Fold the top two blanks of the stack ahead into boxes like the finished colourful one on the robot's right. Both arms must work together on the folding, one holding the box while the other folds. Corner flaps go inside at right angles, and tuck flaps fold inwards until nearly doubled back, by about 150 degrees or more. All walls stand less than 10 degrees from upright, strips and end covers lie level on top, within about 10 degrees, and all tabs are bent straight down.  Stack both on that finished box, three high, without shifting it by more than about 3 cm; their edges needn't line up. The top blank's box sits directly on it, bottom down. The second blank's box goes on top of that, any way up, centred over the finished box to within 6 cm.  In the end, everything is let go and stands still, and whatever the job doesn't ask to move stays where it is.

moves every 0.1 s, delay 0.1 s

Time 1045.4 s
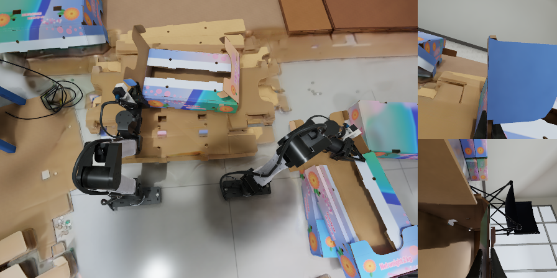C569 R653713307585498447496400497007 L437700383502487599595470494003

R497498500495501509494
R497495499494501515494
R496491499494501519494
R497492499495501519494
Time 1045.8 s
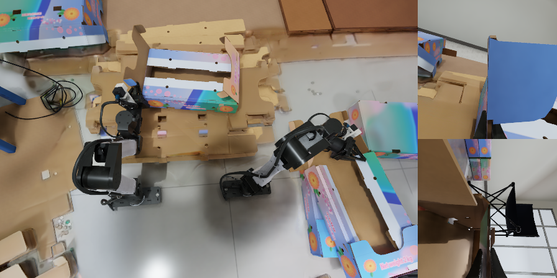C569 R653711308585505447506400500007 L437700383502487599595470494003

R497493499495501517494
R498495499496500514494
R498498499497500509494
R498500499499500504494
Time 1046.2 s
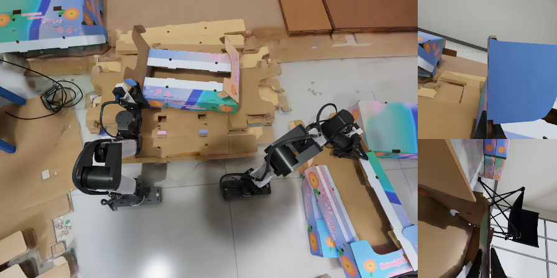C569 R653709308582518446524403505007 L437700383502487599595470494003

R498504499500499496494
R497507499501499490494
R497510499501500488494
R496509499500500488494
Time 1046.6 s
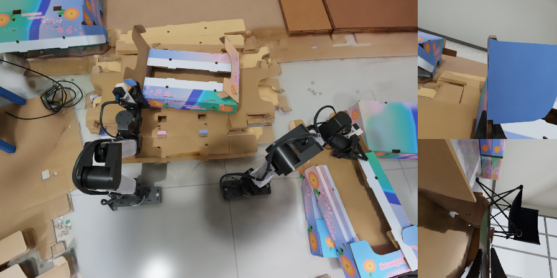C569 R653710307583513446516401502007 L437700383502487599595470494003

R496509499500500489494
R496508499499500490494
R497505500498501495494
R497503500497501500494
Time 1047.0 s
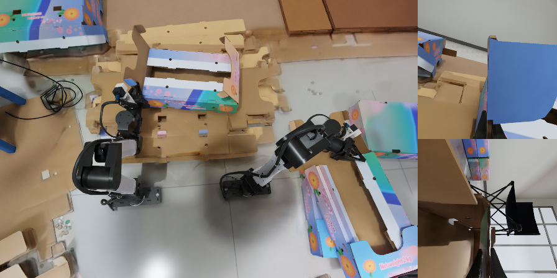C569 R653712307585500447499400497007 L437700383502487599595470494003

R497501499497501502494
R497501499497501502494
R497501499497501502494
R497501499498501502494
R497501499498501502494
R497501499
R497500499
R497500499
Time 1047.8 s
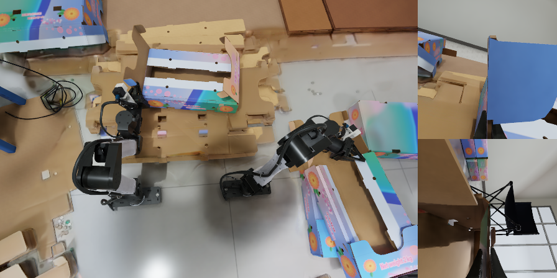C569 R653712308585499447498400498007 L437700383502487599595470494003

R497500499
R497500499
R497500499
R497500499
R497500499
R499497499
R500494500
R499492500498501503494
R499490499498501504494
R499489499498501507494
R499488499497501508494
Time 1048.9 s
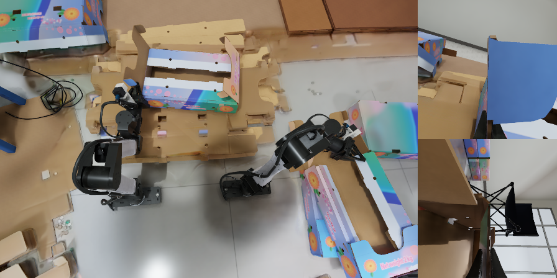C569 R653712308585502447502400500007 L437700383502487599595470494003

R499488499498501508494
R500488500498501508494
R500490499499501504494
R500492500
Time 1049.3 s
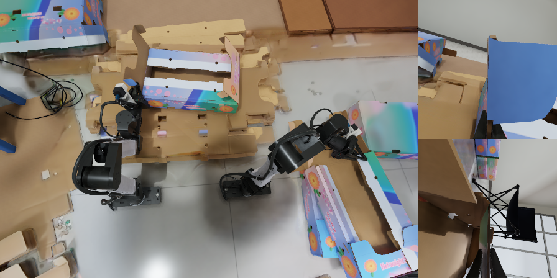C569 R653710308584510447514401504007 L437700383502487599595470494003

R500493500501500499514
R500493499
R500492500
R503482502506500493489
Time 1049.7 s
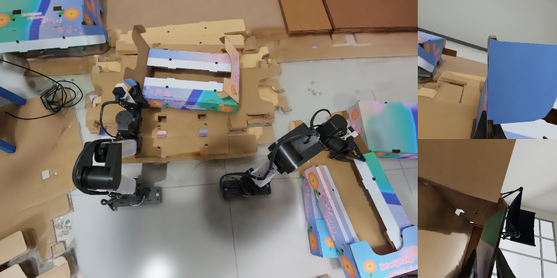C569 R652713307583513446521403509020 L437700383502487599595470494003

R503482502506500493489
R503483501506500493494
R502491501503500496500
R502492501503500497500
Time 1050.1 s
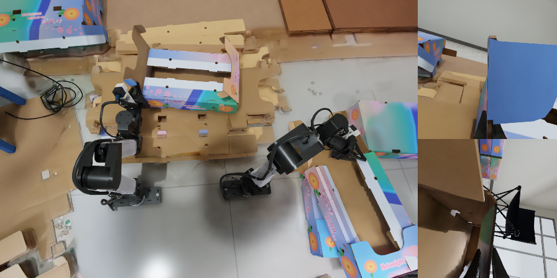C569 R652711307584512446518402506011 L437700383502487599595470494003

R501493501502500498500
R501493501502500498505
R501493501502500498505
R501494501
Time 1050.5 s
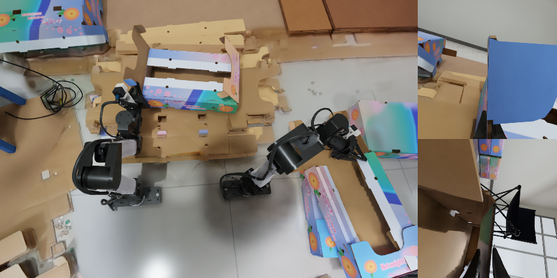C569 R652710307583511446517402505013 L437700383502487599595470494003

R501496501
R500498501
R500498501
R500500500501500497511
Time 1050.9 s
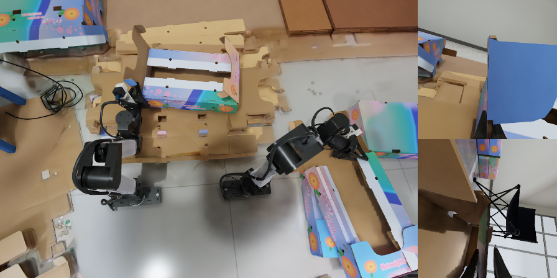C569 R653709307584511446516401504014 L437700383502487599595470494003

R500502500501500494511
R499507500500500493517
R497519499497500498512
R496529498493500505506
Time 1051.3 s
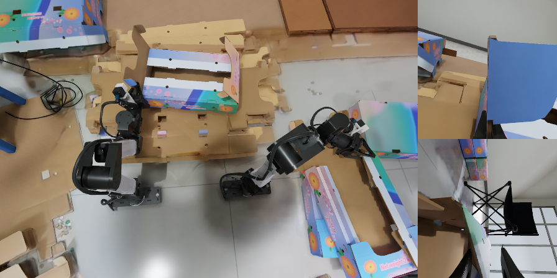C569 R654703308585502447500400496034 L437700383502487599595470494003

R496528498493500507500
R496524498493500507500
R497523499494500507500
R497523499494500507500
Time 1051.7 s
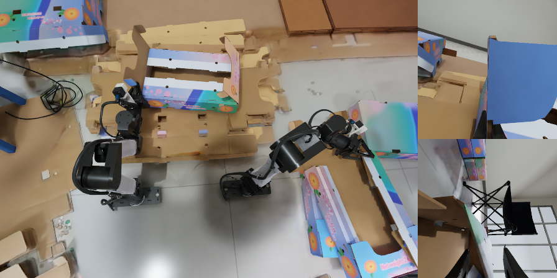C569 R653704308585501447499400497036 L437700383502487599595470494003

R497523499495500507500
R497518499496500506500
R498509499498500503500
R499505500
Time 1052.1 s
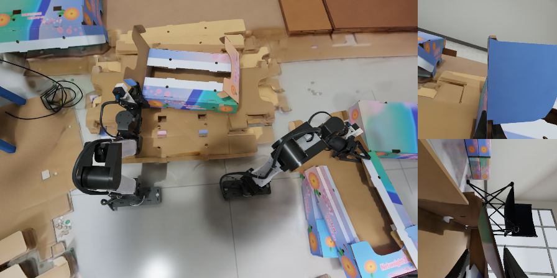C569 R653709307585503447504400501036 L437700383502487599595470494003

R499504500
R500502500
hold
hold
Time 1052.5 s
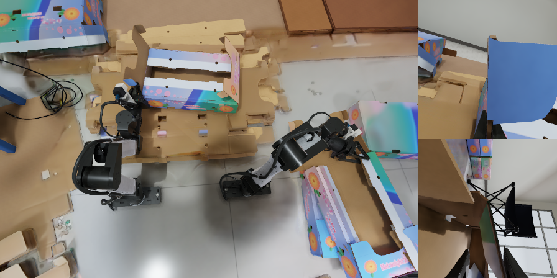C569 R653710307585504447505400502036 L437700383502487599595470494003

hold
R502498500499500506493
R504496499497500511493
R508481500501501508489
R512464501506501502493
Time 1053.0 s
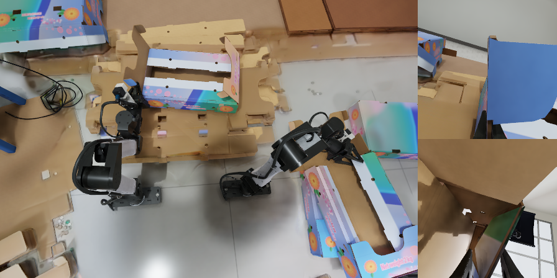C569 R652717307583514445525404513029 L437700383502487599595470494003

R511463502509500496486
R509469502509500492489
R507476502508500492494
R505484501505499495500
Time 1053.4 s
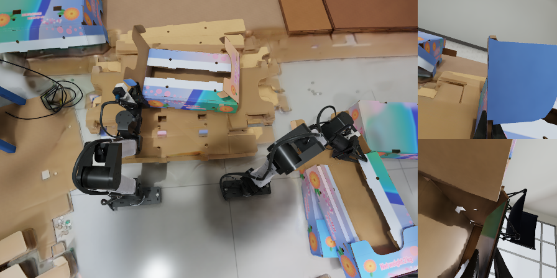C569 R654712307581518445528405510015 L437700383502487599595470494003

R504484501505499495500
R504484501504499495500
R504485501504499496495
R503487501503500496495
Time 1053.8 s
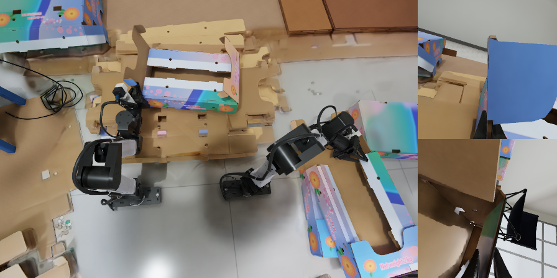C569 R654711307582518445527404508013 L437700383502487599595470494003

R502491500502500497500
R500498500
hold
hold
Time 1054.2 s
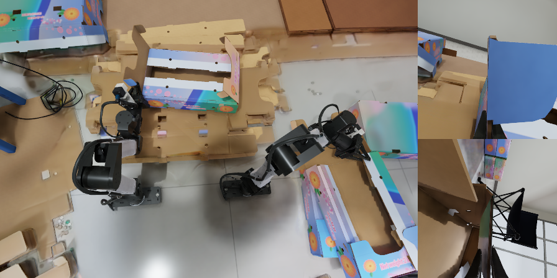C569 R655709307582517446525403506009 L437700383502487599595470494003

hold
hold
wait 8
R500500499500500500491
R500500499500500500491
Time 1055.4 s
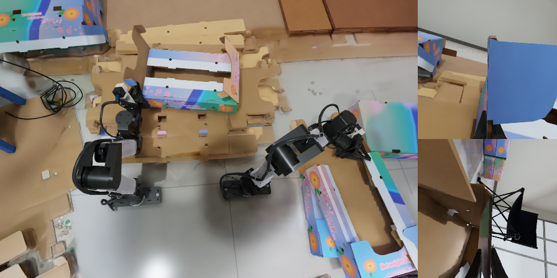C569 R655708307582517446524403506008 L437700383502487599595470494003

R499502499499500501493
R499502499499500501493
R499502499499500501493
R497504499500500497493
R494506498501500493493
R491510498501500491493
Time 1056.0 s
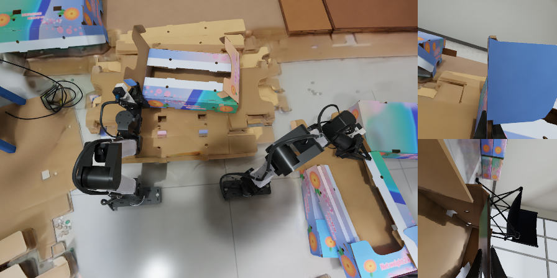C569 R655707307583514447519402503008 L437700383502487599595470494003

R489515498500501491493
R489521498498501493493
R489526498497501496493
R490526499495501498493
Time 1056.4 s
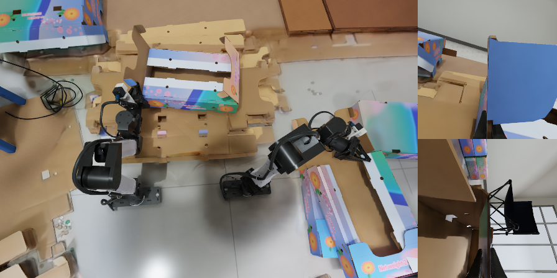C569 R652706305585501447498400496007 L437700383502487599595470494003

R492523500496501499493
R495520500495501503493
R496518501495501505493
R500513502496501504493
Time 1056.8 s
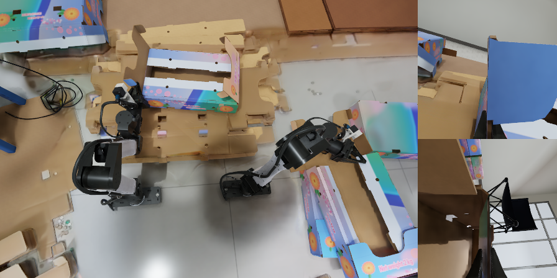C569 R651709305584495447492400496007 L437700383502487599595470494003

R503513503497501503493
R505513503498501502493
R508510504
R507507504
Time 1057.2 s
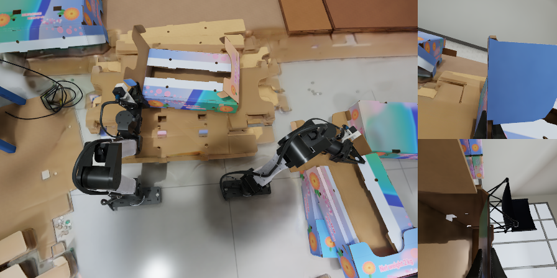C569 R651711305584495446494400498007 L437700383502487599595470494003

R507504505500500499493
R507504506
R507504506
R506504505
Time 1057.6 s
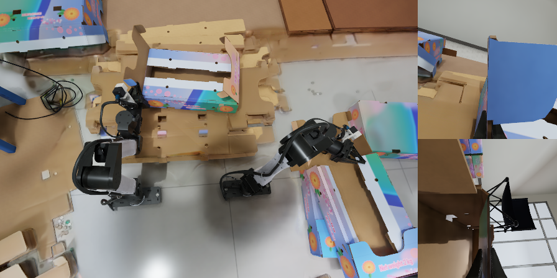C569 R652711305584495445493400499007 L437700383502487599595470494003

R504502504499499502493
R502501504499499504493
R501500503499499505493
R499497502499499504493
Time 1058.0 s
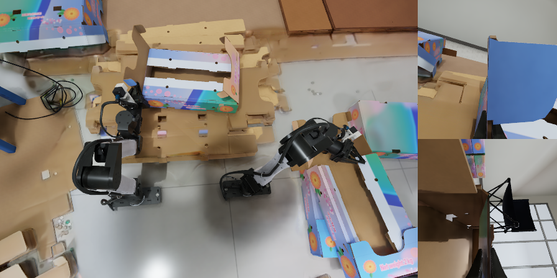C569 R652712306584497445496400500007 L437700383502487599595470494003

R499498503
R500499503
R500500503500499501514
R500500503
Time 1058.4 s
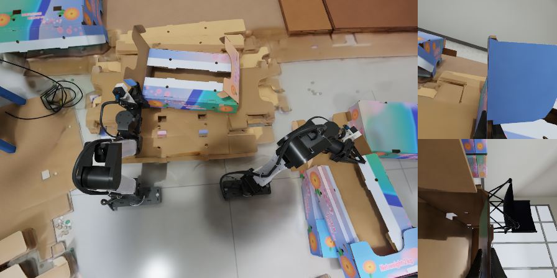C569 R652712305584499445499400500008 L437700383502487599595470494003

R500500504500499500496
R501499503501499499489
R501499501
hold
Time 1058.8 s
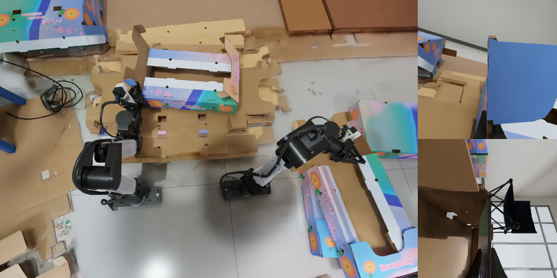C569 R652712305584499445500400501008 L437700383502487599595470494003

hold
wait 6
R500499501500500500507
R500499501500500500507
hold
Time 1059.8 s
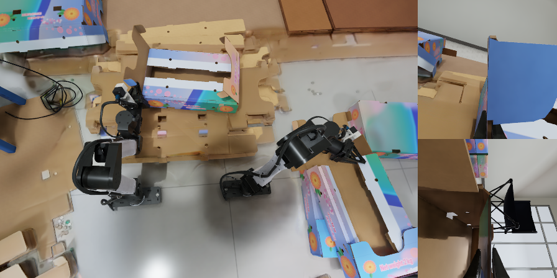C569 R652712305584499445499400500013 L437700383502487599595470494003

hold
hold
hold
R500500500500500500522
R500500500500500500522
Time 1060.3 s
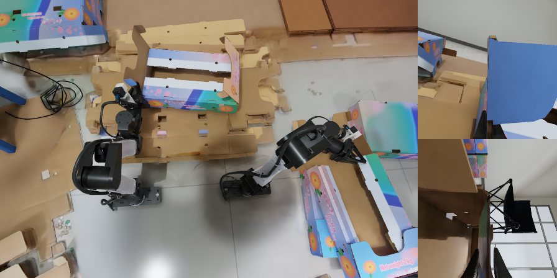C569 R652712305584499445499400500020 L437700383502487599595470494003

R500500500500500500511
hold
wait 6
R494500507500499503500
R488499514500498505500
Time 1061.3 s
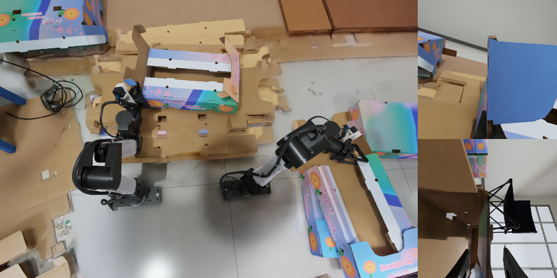C569 R652712306584500446501400501036 L437700383502487599595470494003

R483496519502498505500
R481496518503499504500
R479496512504501505500
R478496508504502506500
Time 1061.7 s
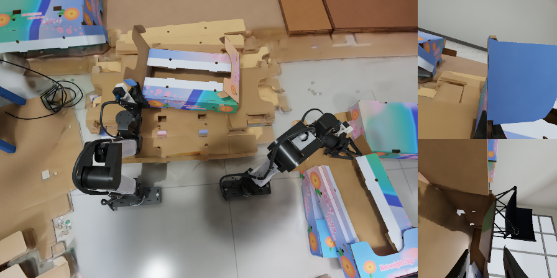C569 R647713312586508449513401505036 L437700383502487599595470494003

R478493503506504506500
R479491500508505504500
R480491499510505503500
R481493499511505502500
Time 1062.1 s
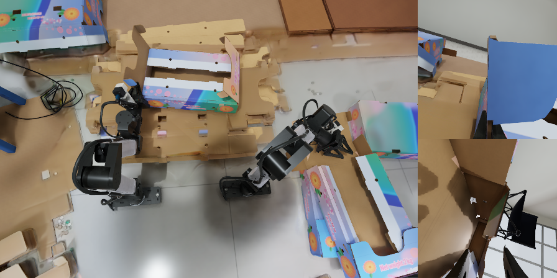C569 R638713313582522448532406510036 L437700383502487599595470494003

R483495500510506502505
R484498500510507503505
R485501500510507504500
R487505500510508504500
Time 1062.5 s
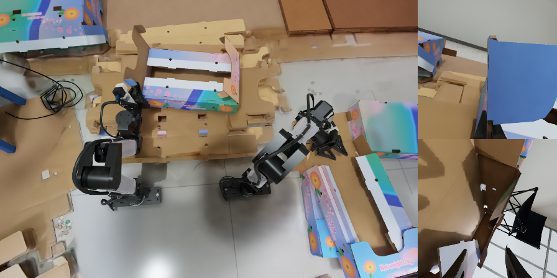C569 R630711311576532443544410507041 L437700383502487599595470494003

R487509500508509505500
R487513499507509507500
R493513502506506503500
R494512502505506503500
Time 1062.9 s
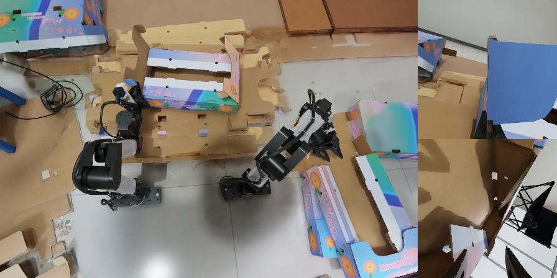C569 R625710308568542439552414499041 L437700383502487599595470494003

R492512500502505506500
R492512500501505507500
R496511502501503505500
R497511502500503504505
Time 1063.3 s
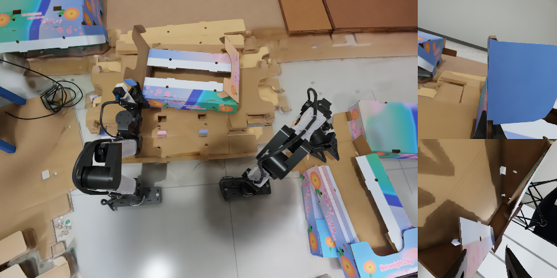C569 R622711307562547437556417493041 L437700383502487599595470494003

R495511501499503506505
R494511500498503507500
R494511501499503507500
R495510501499502505500
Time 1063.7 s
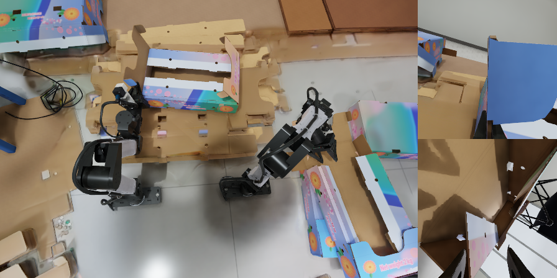C569 R620712307557550436559420490045 L437700383502487599595470494003

R498509502499501504500
R500508502498501503500
R500507502497500502500
R501508502497500502500
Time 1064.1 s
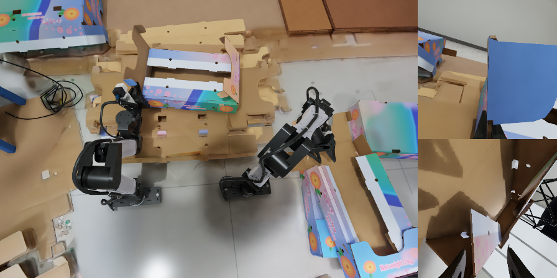C569 R618712307555553435561422488045 L437700383502487599595470494003

R501508502497500502500
R501506501497500502500
R500503501
hold
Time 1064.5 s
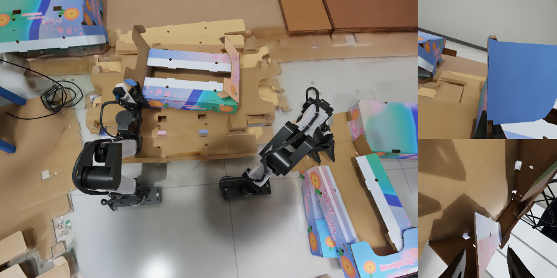C569 R619714307554552434562422490045 L437700383502487599595470494003

hold
hold
hold
R503504494
R506508488499498500500
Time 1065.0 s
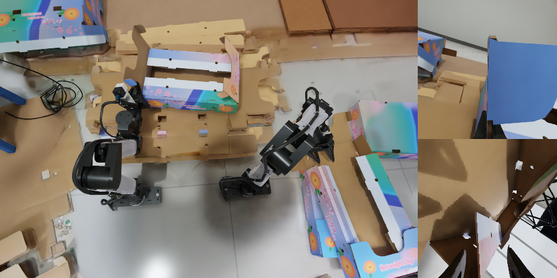C569 R619715307554552434562423490045 L437700383502487599595470494003

R508511483498498501500
R507510476496498503500
R508508477496499502500
R507507477496498502500
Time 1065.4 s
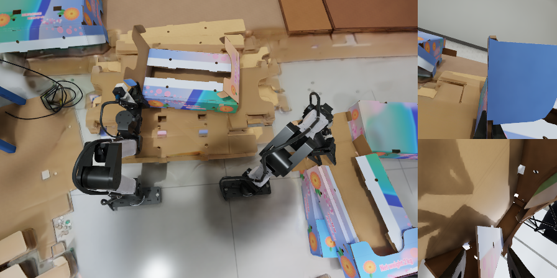C569 R622719305555553435561422489045 L437700383502487599595470494003

R505502482496498502500
R503495487496499502500
R503490492498500498500
R504488494501502493500
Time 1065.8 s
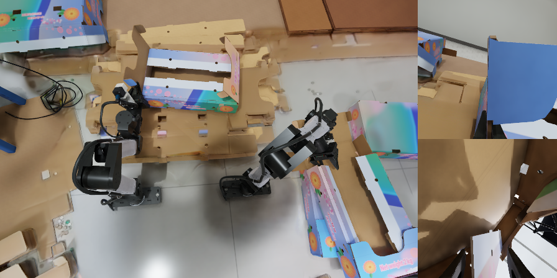C569 R625721301555552435563422491045 L437700383502487599595470494003

R505485495503503489500
R505483495504504486500
R504482494505505484500
R503483494506505483500
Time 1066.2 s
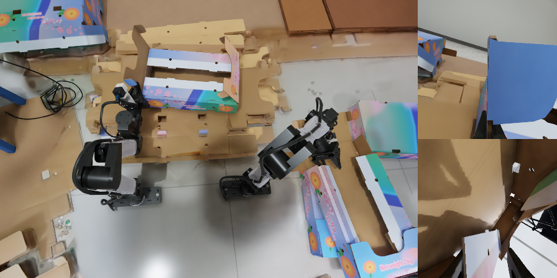C569 R626718301558549435557418489045 L437700383502487599595470494003

R501483493506505483500
R499485492505504484500
R498486492505504484500
R498486491505504484500
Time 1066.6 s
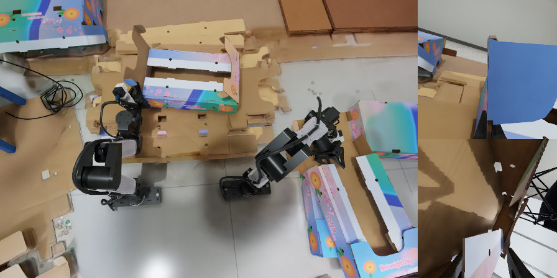C569 R628714301563544436543412481045 L437700383502487599595470494003

R497486491505505484500
R496486491505504485500
R496487491505504485500
R495486492505504484500
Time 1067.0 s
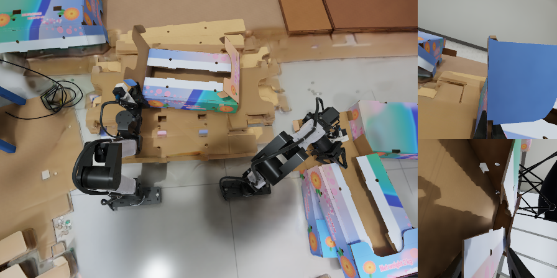C569 R629711301567539437529408474045 L437700383502487599595470494003

R495487492505503485500
R495488492505503486500
R494491493503502491500
R495494494501502495500
